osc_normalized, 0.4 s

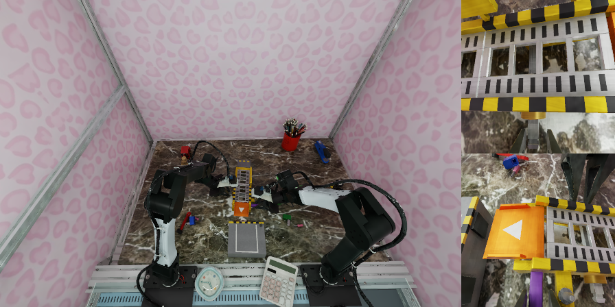R 268 -53 60, 5 76 -65, 100 -7 -1, 20. L 346 83 38, -7 -63 -77, -99 10 1, 20. Camera -122 59 876, 65 1 -76, -1 -100 -2

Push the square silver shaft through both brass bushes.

[-0.011, -0.098, 0.042, -0.005, 0.002, -0.033, 0.57, -0.005, 0.061, 0.077, 0.015, 0.010, 0.020, 0.59]
